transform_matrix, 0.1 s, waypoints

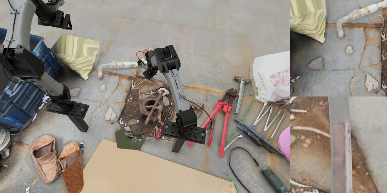R 454 -38 120, 28 22 -93, 87 -47 15, 17. L 280 355 617, 46 1 -89, -1 -100 -2, 92. Camera -349 -194 1192, 50 11 -86, 22 -98 0
right matrix: 0.401 0.872 0.281 0.454 0.856 -0.466 0.222 -0.038 0.325 0.152 -0.933 0.120; gripper: 0.017
left matrix: 0.889 -0.011 0.457 0.280 -0.017 -1.000 0.009 0.355 0.457 -0.016 -0.889 0.617; gripper: 0.092

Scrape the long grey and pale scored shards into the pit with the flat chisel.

right matrix: 0.409 0.853 0.324 0.485 0.843 -0.489 0.225 -0.070 0.350 0.182 -0.919 0.129; gripper: 0.000
left matrix: 0.889 -0.011 0.458 0.280 -0.017 -1.000 0.009 0.355 0.458 -0.016 -0.889 0.617
